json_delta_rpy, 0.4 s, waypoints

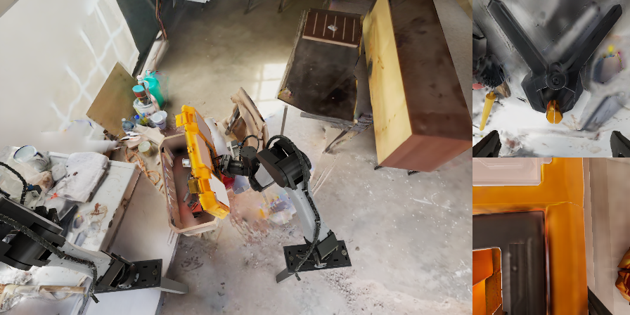R 385 19 12, 36 90 -25, 7 -29 -95, 52. L 168 583 89, -2 5 -100, 11 -99 -5, 91. Camera -113 -45 916, 50 -3 -87, -9 -100 -2

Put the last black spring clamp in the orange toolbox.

{"right": {"position": {"x": 0.0, "y": 0.1, "z": 0.0}, "rotation": {"roll": 0.0, "pitch": -0.1, "yaw": 0.0}, "grip": 0.12}, "left": {"position": {"x": 2.1, "y": 9.3, "z": -53.8}, "rotation": {"roll": -2.4, "pitch": -1.4, "yaw": -0.6}}}
